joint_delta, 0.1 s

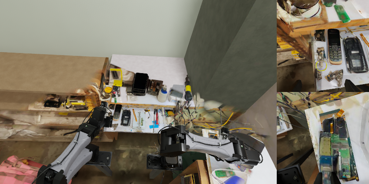R joints -95 75 66 -76 -22 -74, 53 -438 208, 39 -10 -92, -32 -95 -3, 14. L joints -18 41 22 -30 -7 -9, 229 164 131, 66 -7 -75, -11 -99 0, 70. Camera -174 -40 1029, 56 1 -83, 6 -100 3

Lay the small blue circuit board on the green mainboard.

R495499519490474485486 L500500500500500500499
